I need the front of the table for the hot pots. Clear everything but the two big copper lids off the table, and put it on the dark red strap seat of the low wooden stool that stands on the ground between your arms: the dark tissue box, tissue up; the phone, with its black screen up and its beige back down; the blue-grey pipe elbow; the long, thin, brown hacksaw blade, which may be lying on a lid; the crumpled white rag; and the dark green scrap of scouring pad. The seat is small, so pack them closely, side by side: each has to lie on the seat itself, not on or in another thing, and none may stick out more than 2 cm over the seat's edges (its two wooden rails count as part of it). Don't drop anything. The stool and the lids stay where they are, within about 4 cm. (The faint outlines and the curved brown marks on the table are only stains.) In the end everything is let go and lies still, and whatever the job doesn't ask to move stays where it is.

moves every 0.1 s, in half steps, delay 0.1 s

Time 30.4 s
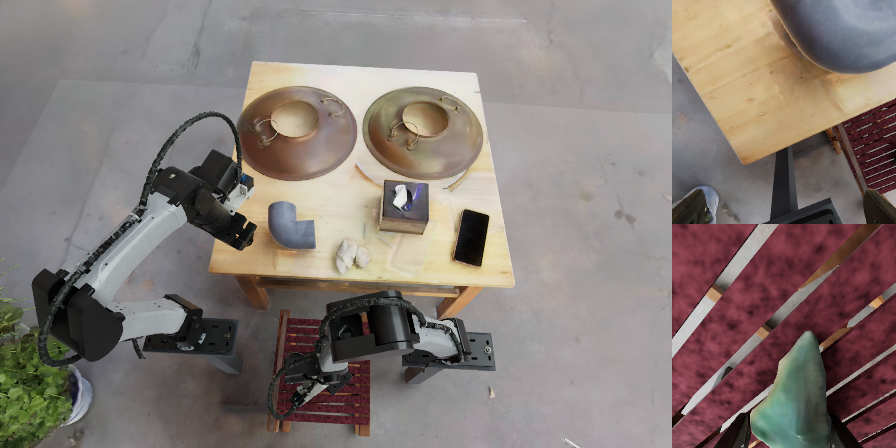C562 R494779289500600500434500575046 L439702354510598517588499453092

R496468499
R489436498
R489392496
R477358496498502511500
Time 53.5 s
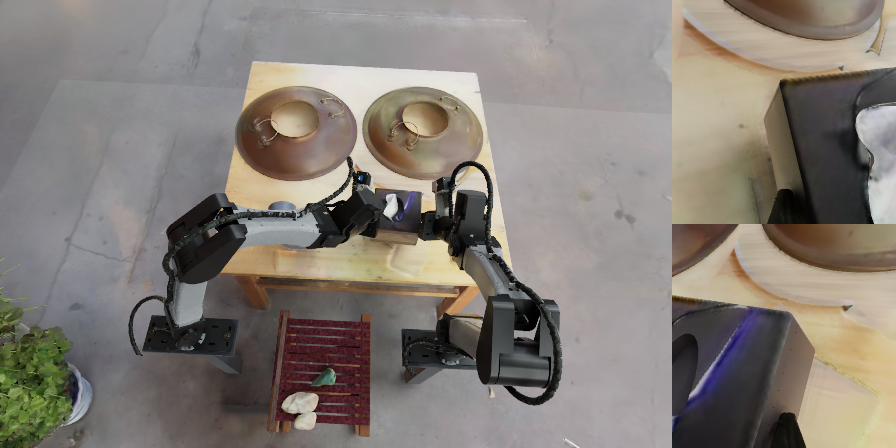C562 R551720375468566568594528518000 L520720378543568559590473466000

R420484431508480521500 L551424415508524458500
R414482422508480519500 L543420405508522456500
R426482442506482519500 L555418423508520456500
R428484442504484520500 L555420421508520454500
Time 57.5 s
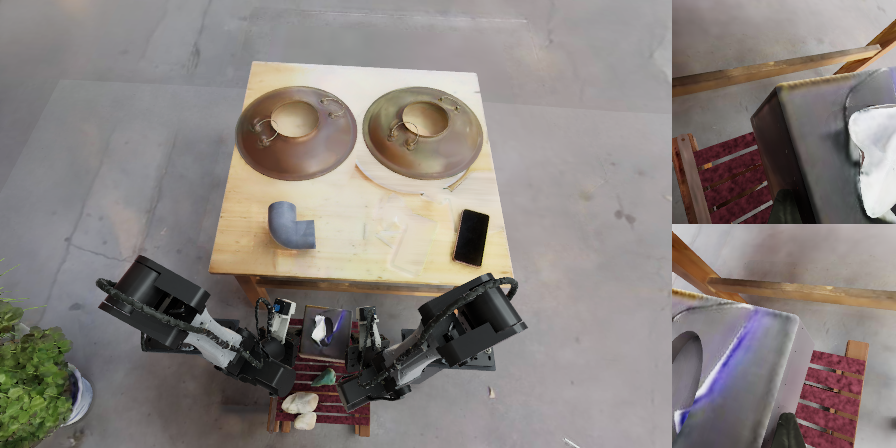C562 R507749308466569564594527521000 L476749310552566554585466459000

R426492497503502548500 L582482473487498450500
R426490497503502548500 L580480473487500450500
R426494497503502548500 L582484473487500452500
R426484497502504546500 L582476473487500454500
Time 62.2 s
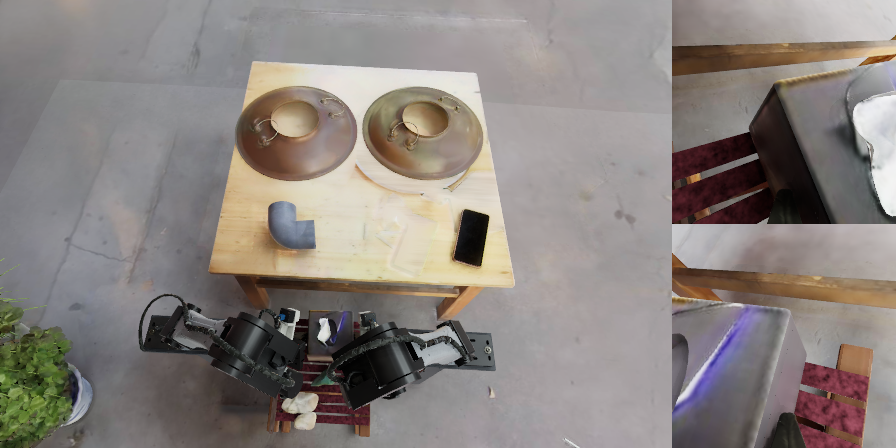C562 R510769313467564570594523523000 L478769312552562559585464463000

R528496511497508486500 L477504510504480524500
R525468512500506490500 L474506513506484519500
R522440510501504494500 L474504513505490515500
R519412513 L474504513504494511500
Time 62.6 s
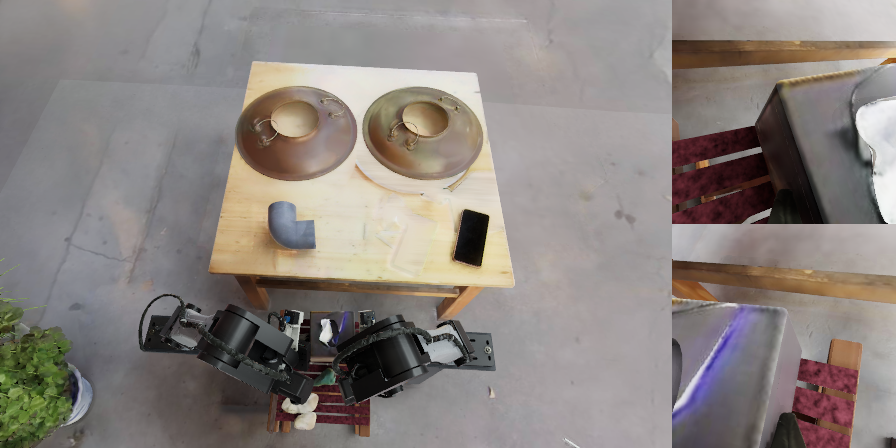C562 R511768313471568568596520520000 L479769312543566562590469470000

R522404520506500497500 L477502510504498509500
R527412526509500494500 L483502509503498506500
R529416535509498494500 L497500507
R541422543512494490500 L503502506
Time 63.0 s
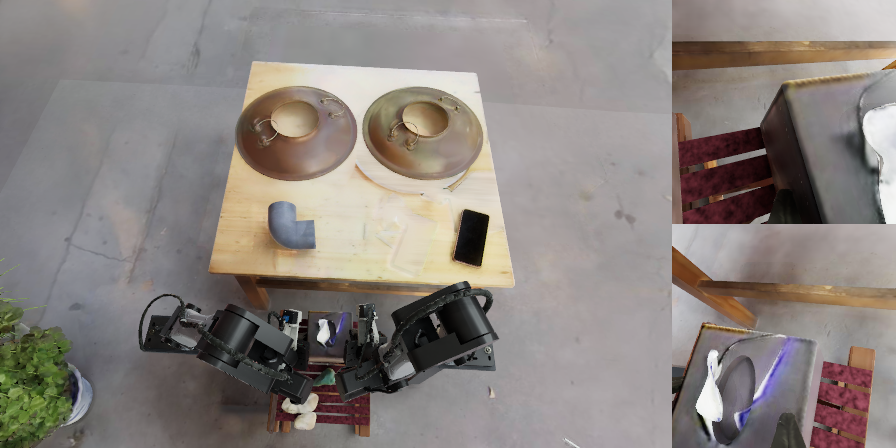C562 R506752312465568564593530519000 L478769312541566563591471471000

R545430545512492488500 L509502504503502504500
R542434539512490488500 L519504503
R539444535512490486500 L523506502503506504500
R540466529511492482500 L518506501503506504500
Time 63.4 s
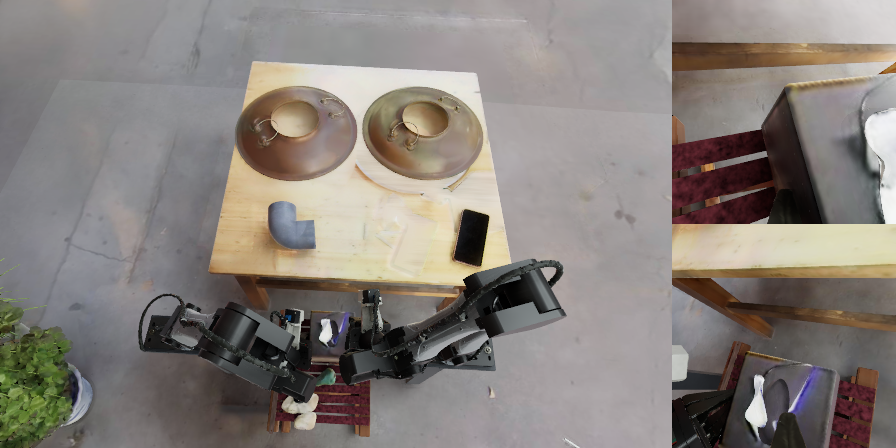C562 R506738316459565564591536522000 L480769313540566563592470473000

R539492521510494480500 L520508500503506504500
R535510516508496478500 L520512500501508504500
R529512513507498484500 L528514499501508504500
R525510512506500489500 L529516501501508504500
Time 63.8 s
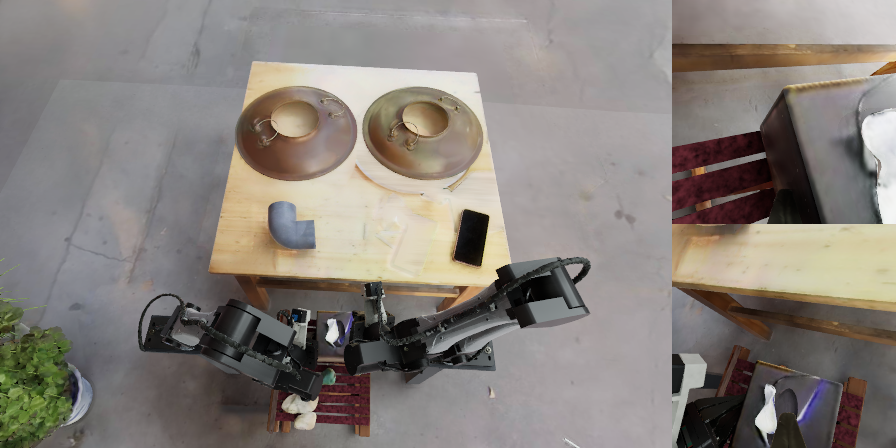C562 R508734318459566563591532525000 L484768313542566562591469472000

R522508510506500491500 L518516499503508506500
R520508510505502493500 L514516499503508506500
R520506510505502493500 L512516500503506508500
R516504509505502495500 L512516500501506506500
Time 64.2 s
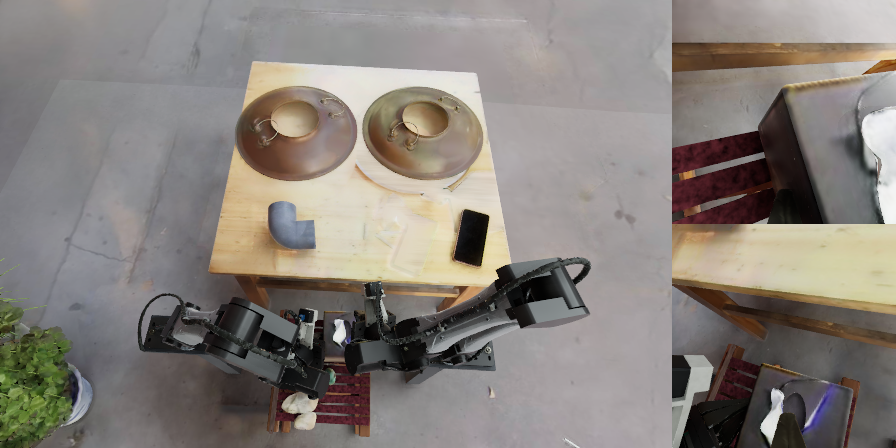C562 R509735318461566564592529526000 L488769312543566562590469470000

R509502506 L510516500501506506500
R505500505 L504518501503506508500
R501498504 L506518501503506508500
R498496502 L510518500503506506500
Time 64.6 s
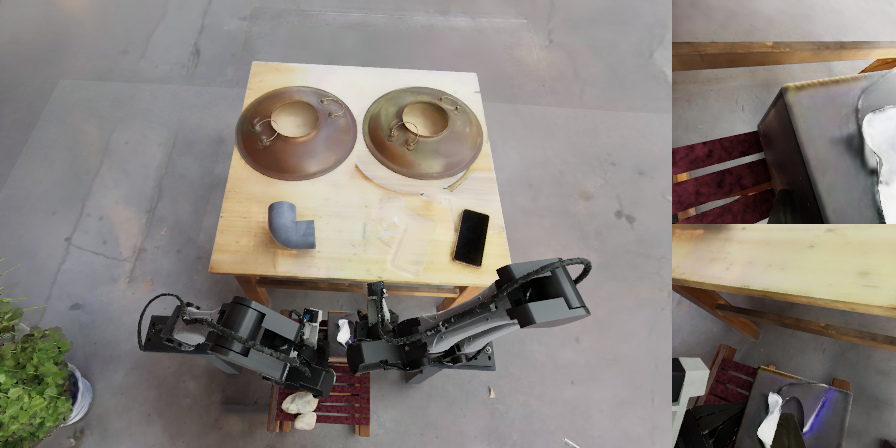C562 R511736319462566564593527526000 L491769312544566561590468469000

R498496502 L508516501501506506500
L502516502501504506500
L498516500501504506500
L496516501503504506500
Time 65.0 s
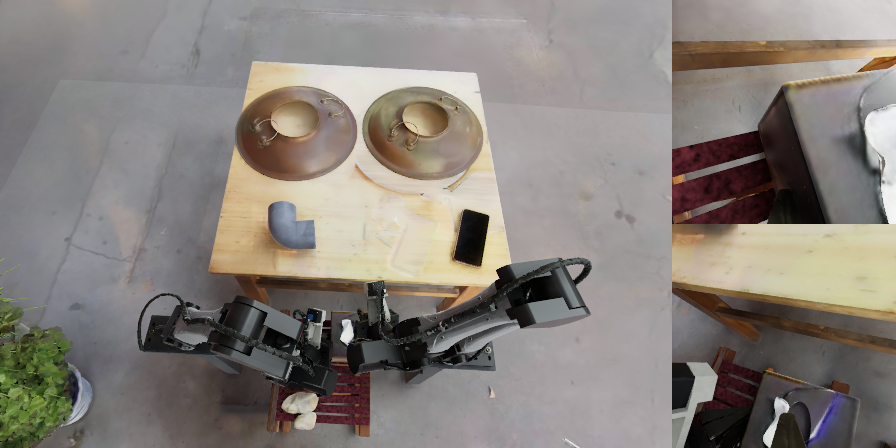C562 R511735319462566565593527526000 L493769312544566560590468469000

L494516501503504506500
L494516501503504506500
L494512501503504506500
L494506501
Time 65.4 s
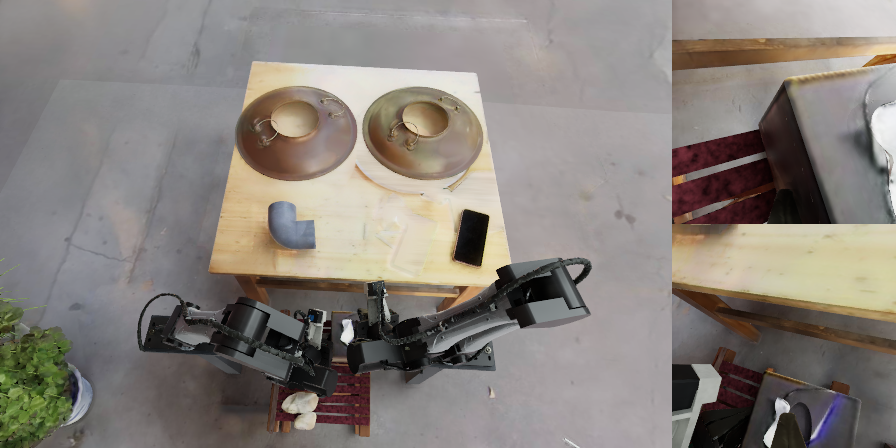C562 R511735319462565566593527526000 L493770312544566560590469468000

L496504501
L496502501
L496502501
hold
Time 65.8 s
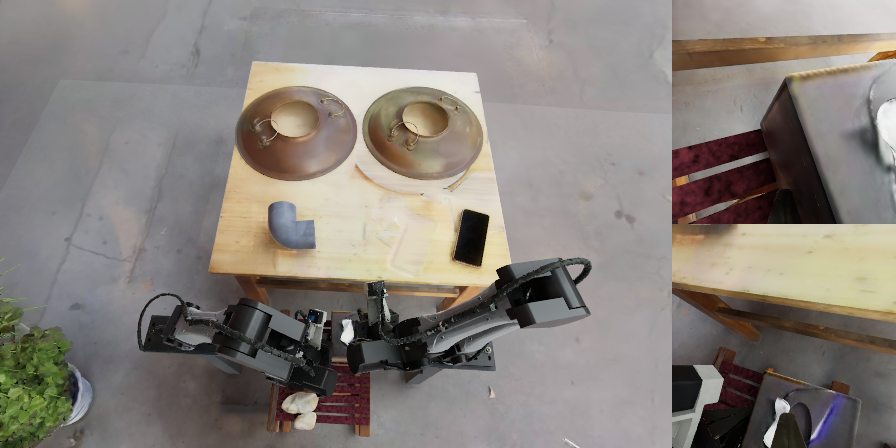C562 R511735319462565566593527526000 L493771312544566560590471467000

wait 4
R500470500 L485490497
R502442502498500500500 L473480495
R528418519488504500540 L468470483496504509500
R559416536481506495540 L478456468490508514500
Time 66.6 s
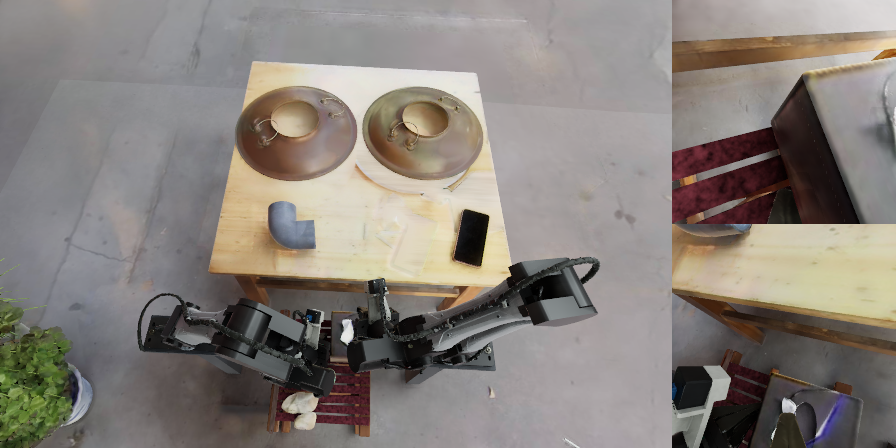C562 R510729319460565565592531525007 L490771313543567560590474466000

R602454554472508483540 L486448444482514526500
R622492553465502474540 L475450429478520537500
R625520548458496471540 L461460408473530554500
R612526536453488474529 L446470392469536565500
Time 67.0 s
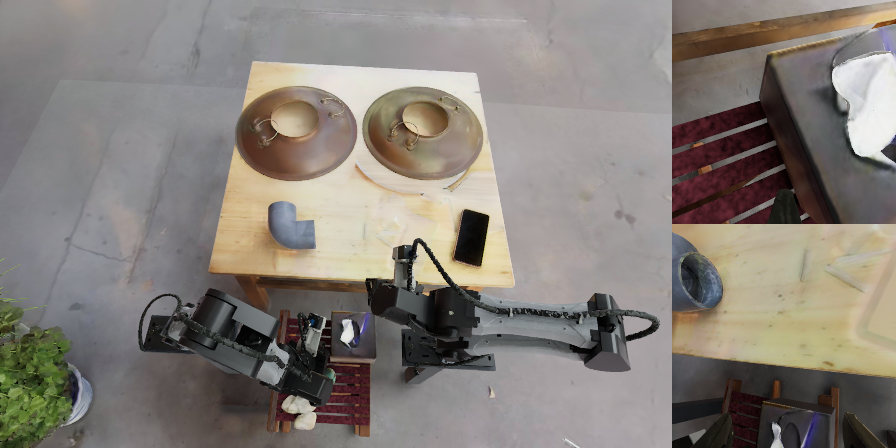C562 R526718333470570565593535505072 L489763304541576551589479460000

R591518530450478485513 L439484377464544572500
R569506532452470495505 L433494368461550574500
R556500540458466502500 L431500366458552571500
R552494551463468507500 L433498366457552565500
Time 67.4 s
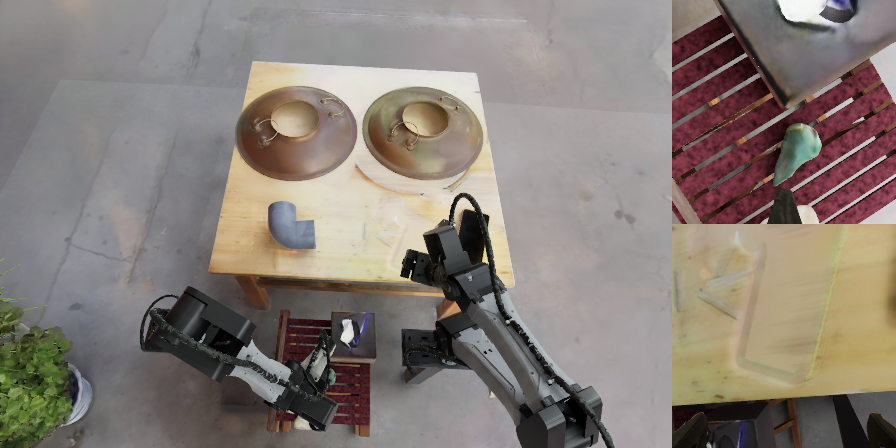C562 R551722342490588546596521481092 L485760284526592528581495442000

R558488562471476507500 L438510363459548554500
R568484573476484504500 L442522360464542547500
R579490575476490500500 L448538375474530535500
R585492576477498498500 L460542392482518526500
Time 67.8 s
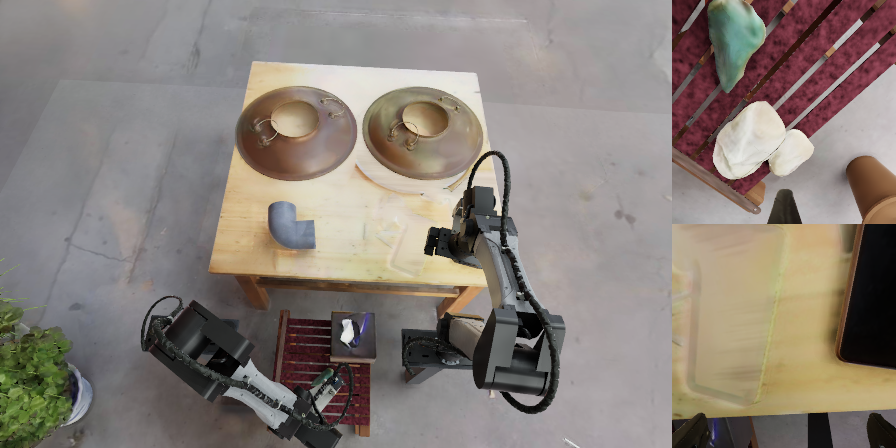C562 R565722352491597525597515478092 L480762262507600506565500424000

R590510571473504495500 L474528434490506514500
R593524564470508491500 L486512466494500509500
R578540549472510491500 L494498489497494505500
R564550537474510491500 L499494494496494503500
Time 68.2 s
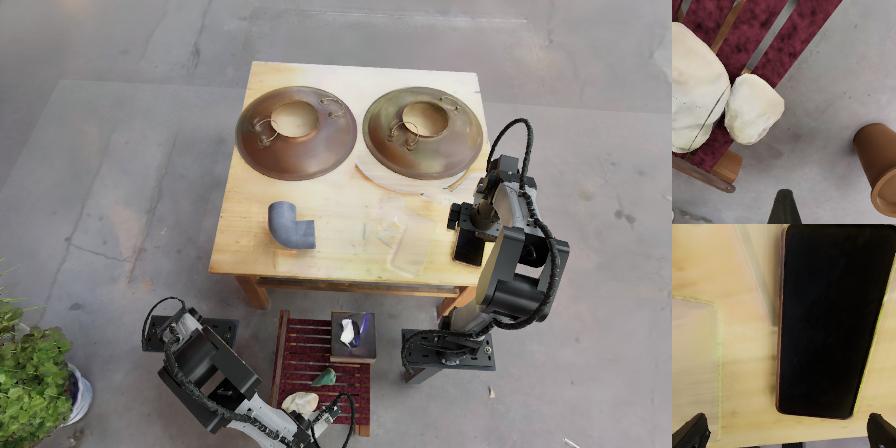C562 R581724365496599510596507472092 L475767251500600501558501419000

R533536516483508495500 L501494496498494502500
R514518508491504498500 L499494496498494502500
L500496498
R499498504
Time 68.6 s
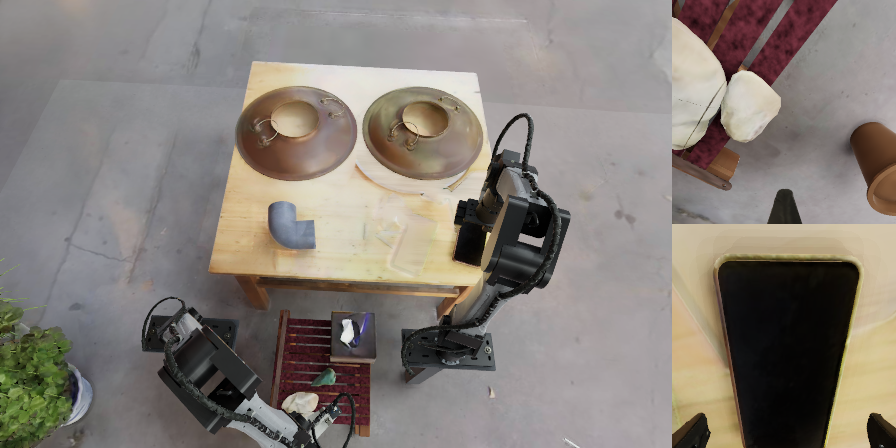C562 R588730368501600501595499470092 L475767250500600500560500420000

R495498505
R495498505501502506500
R495498505501502506500
R494500503
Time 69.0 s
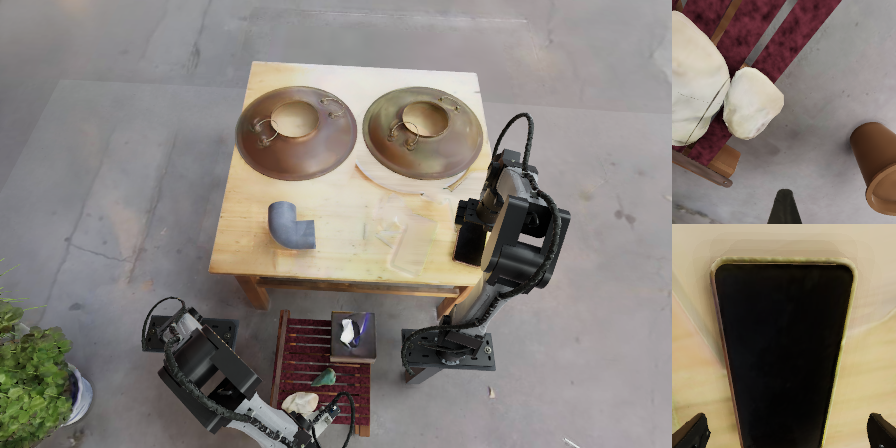C562 R588729368502600501595499469092 L475767251499600500561501421000

R494502499
R493504497
R495504497
R498504498
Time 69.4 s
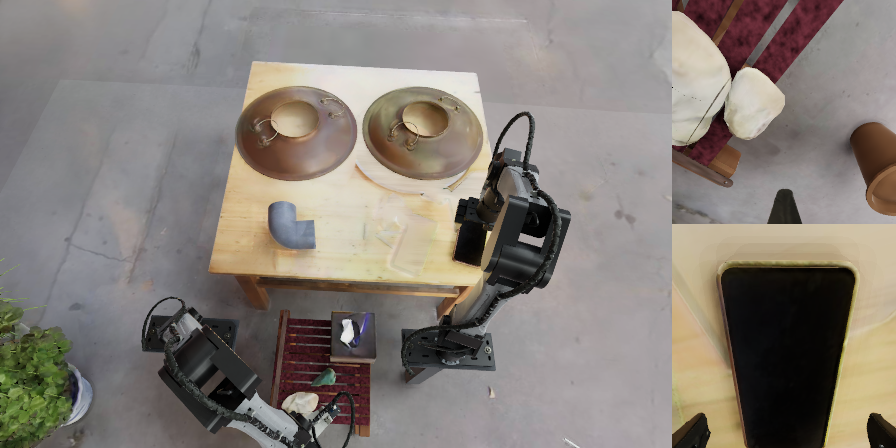C562 R588729368500600501595500469092 L475767251499600500561501421000

hold
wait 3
L504522501
L506546501
L509560502
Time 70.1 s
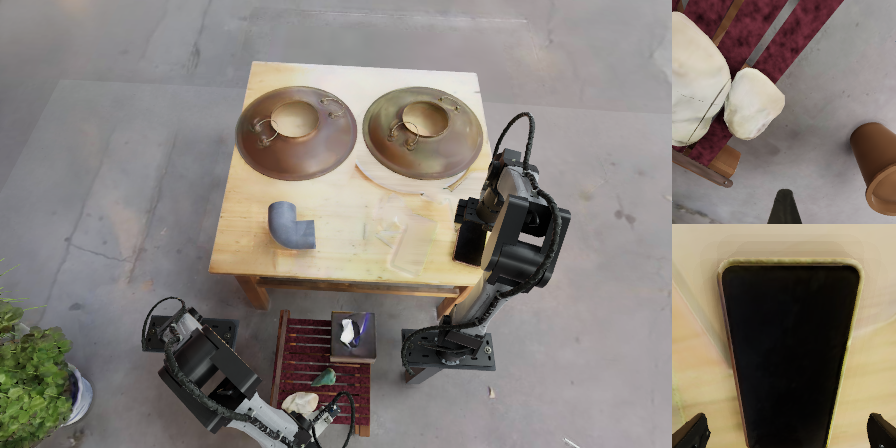C562 R587730368499600501595501469092 L475767251499600500561501421000

L507568503
L506544499
L509534496495502497500
L509530494495504495500
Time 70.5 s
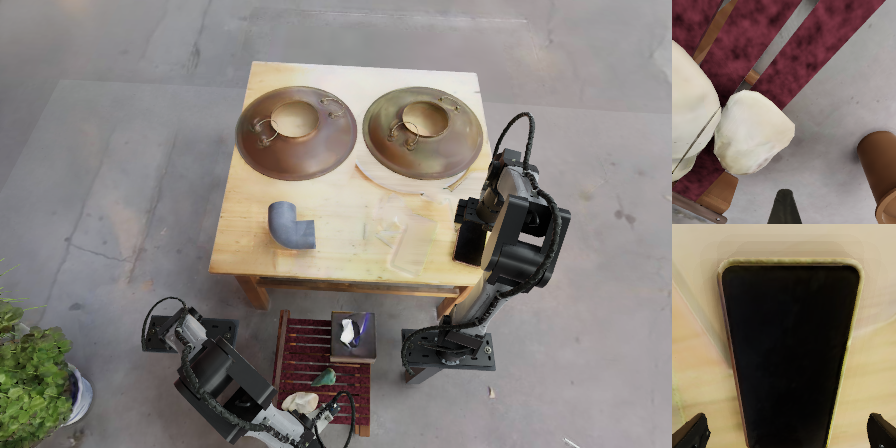C562 R587730368499600501595501469092 L475776252497600501562503421000

L506528497
L500524500
L499516508
L499514516
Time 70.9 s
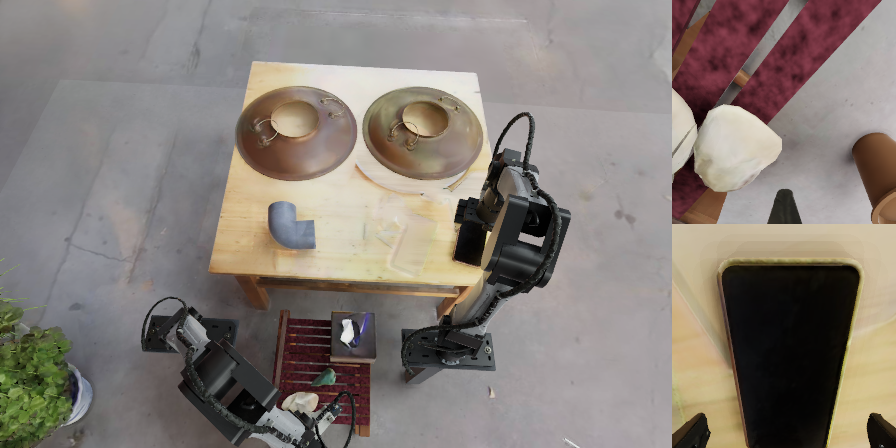C562 R587730368499600501595501469092 L476778251499600499562500421000

L496512523
L491512526
L491510520
L493508518
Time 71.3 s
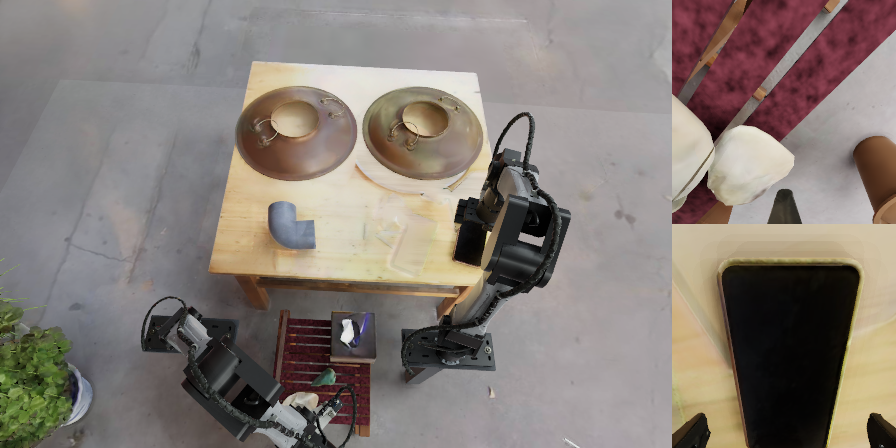C562 R587730368499600501595501469092 L477779254499600500562500422000

L497506517
L495506515
L496504513
L496504513
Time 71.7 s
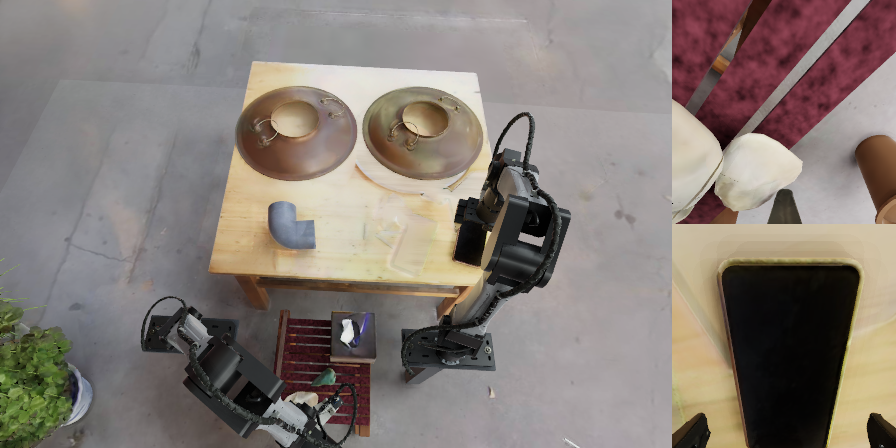C562 R587730368499600501595501469092 L477779255499600498562500421000

L494504513
L496504513
L496504513
L496504513
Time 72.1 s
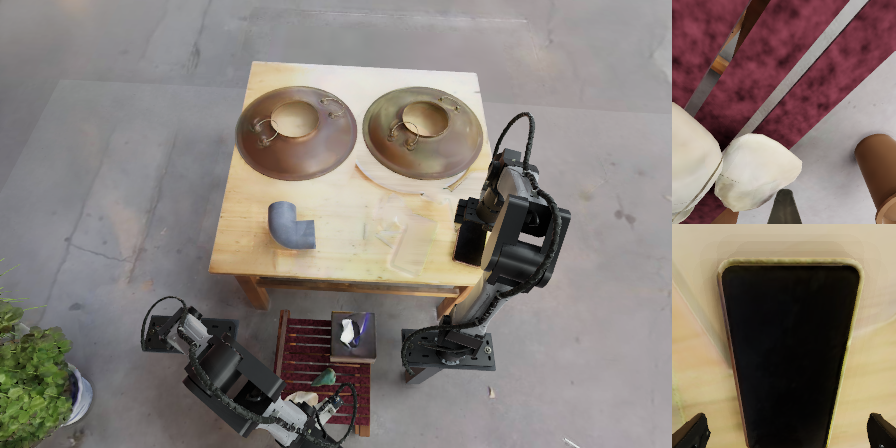C562 R587730368499600501595501469092 L477779255499600498561499421000

L496504511
L496504511
L496504511
L496504511
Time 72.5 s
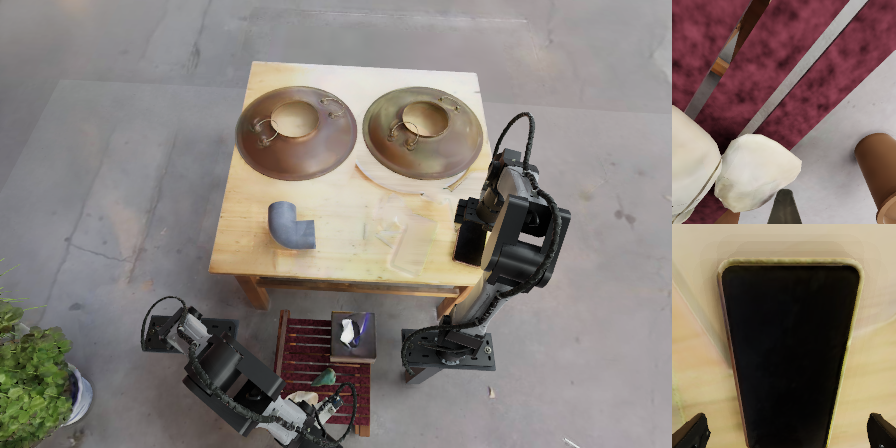C562 R587730368499600501595501469092 L477779255500600497560498420000

L496496503
L497490494
L497460494
L497430494
L500386490
L504358489
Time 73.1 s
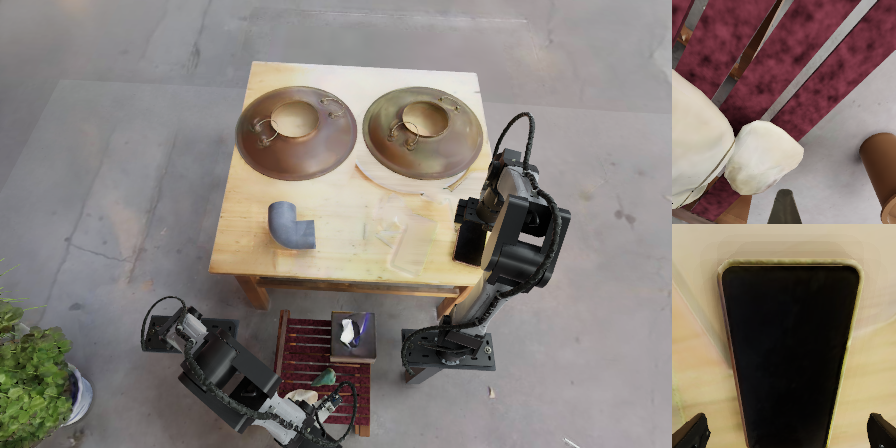C562 R587730368499600501595501469092 L476774257499600499560500420000

L496352511502492502500
L488358533505488503500
L478376567507480507540
L475388594510474508540
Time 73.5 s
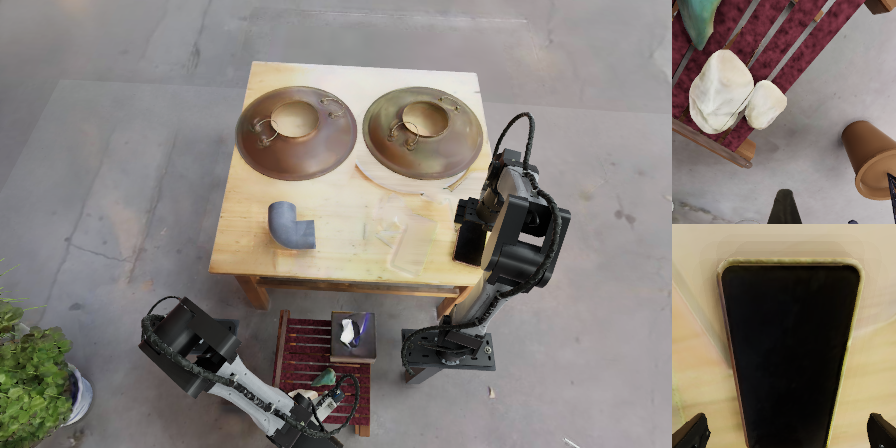C562 R587730368499600501595501469092 L478752258502600497562497422007

L470402611510472508540
L463410619510472510540
L463414619510474508540
L467416618510476508527
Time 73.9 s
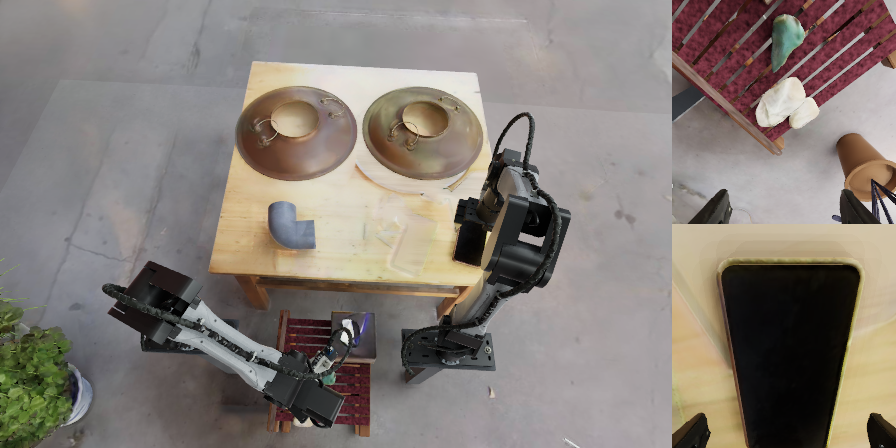C562 R587730368499600501595501469092 L477736275502600500575499433073

L467422618510478508511
L467426620508480509500
L472428621507480507500
L480426622507482503500
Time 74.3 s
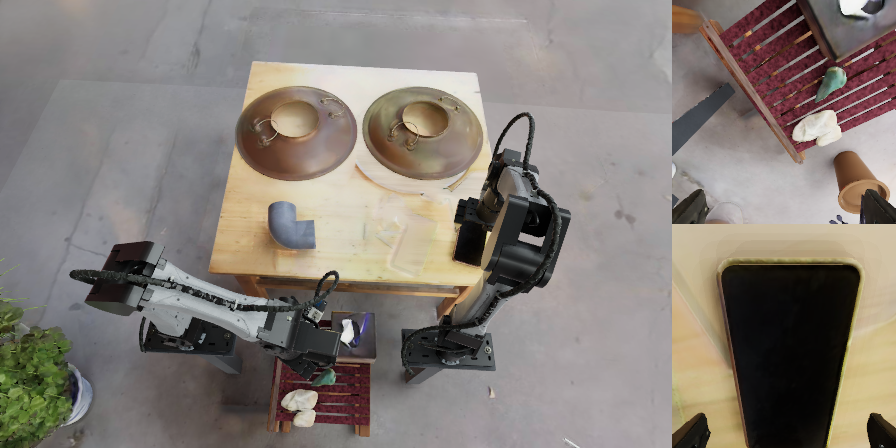C562 R587730368499600501595501469092 L473725296499600504585503448092

L483426619506484501500
L483428619506484501500
L475430617506484501500
L467432616506484501500
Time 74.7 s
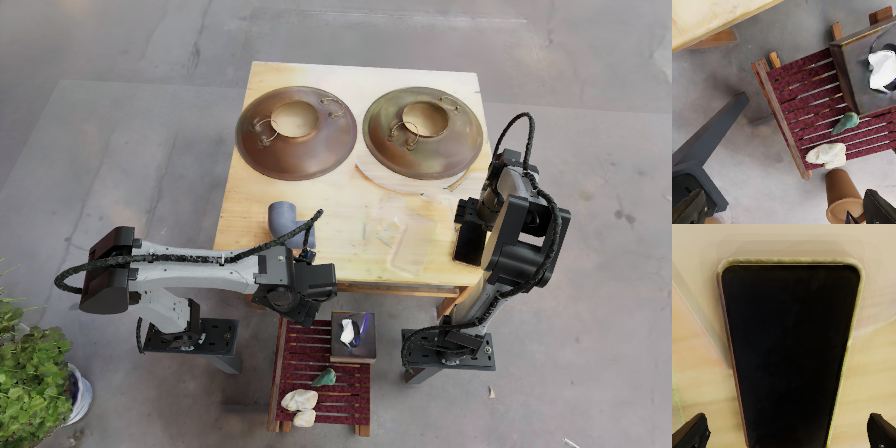C562 R587730368499600501595501469092 L471716317498600506593504462092

L451432611508484501500
L443432608508484499500
L429434601508484499500
L422438596508484497500
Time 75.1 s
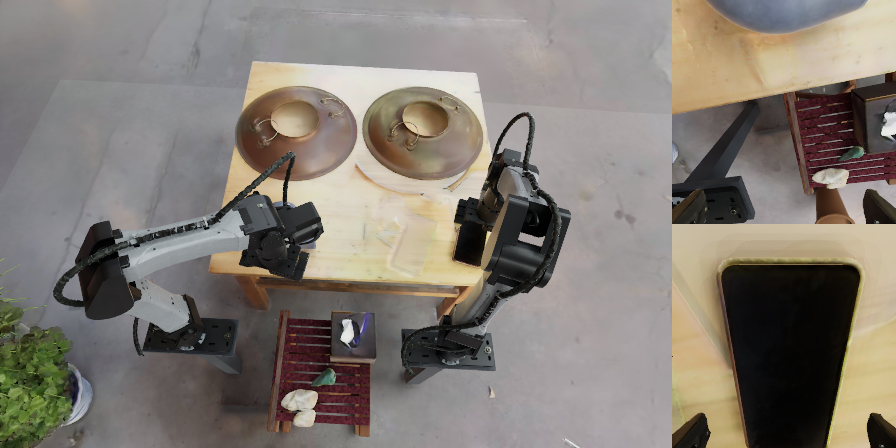C562 R587730368499600501595501469092 L463708338496600509597506478092

L412442585508484497500
L405444581508486497500
L400446573509486496500
L397446570509488496500
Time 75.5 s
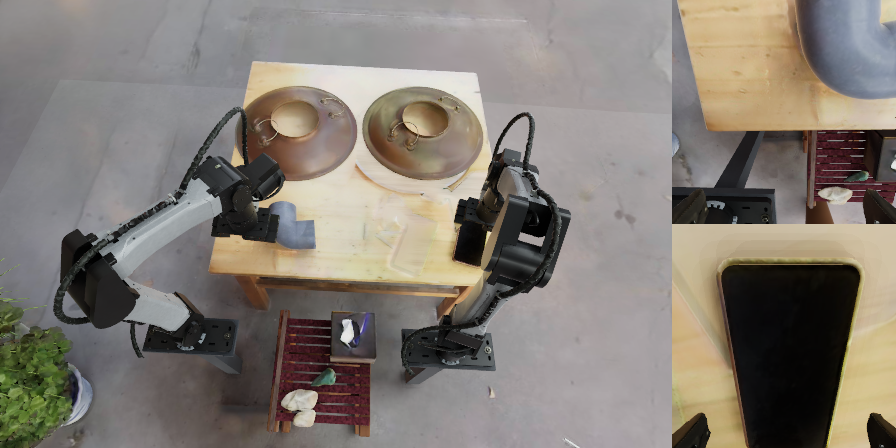C562 R587730368499600501595501469092 L447701353495599511600505495092

L393448560509488496500
L392446554509488496500
L390448545511488494500
L391448536511488492500
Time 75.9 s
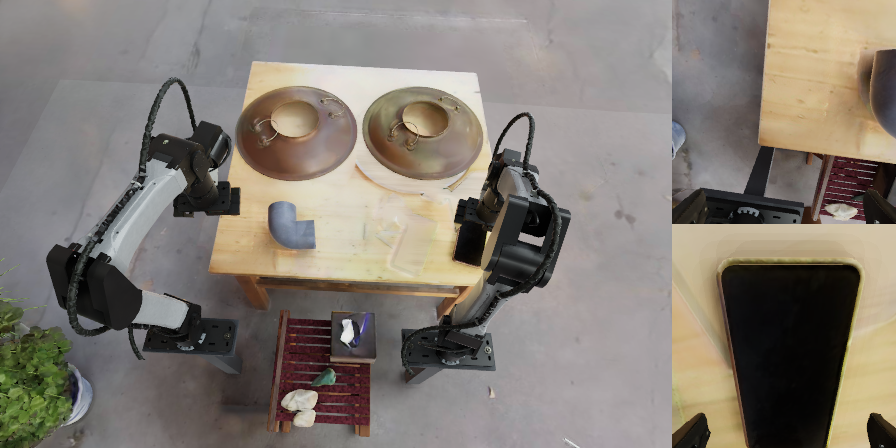C562 R587730368499600501595501469092 L428696363493599513599506509092

L389448527513488492500
L392448520513490492500
L408454517513494492500
L422460516511498492500
